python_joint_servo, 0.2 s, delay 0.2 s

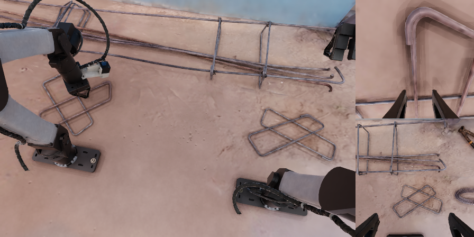R joints -13 78 100 -85 -6 -12, 275 -356 327, 48 0 -88, 1 -100 0, 93. L joints 6 88 45 -49 0 56, 222 335 26, -4 1 -100, -77 -64 3, 37. Camera -100 -58 713, 38 7 -92, 19 -98 0
right.servo_j([-0.232, 1.353, 1.747, -1.482, -0.110, -0.213])
right.gripper.move(0.093)
left.servo_j([0.106, 1.538, 0.794, -0.864, -0.007, 0.983])
left.gripper.move(0.037)

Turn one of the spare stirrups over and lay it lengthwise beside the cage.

left.servo_j([0.109, 1.548, 0.771, -0.805, -0.003, 0.976])
left.gripper.move(0.036)
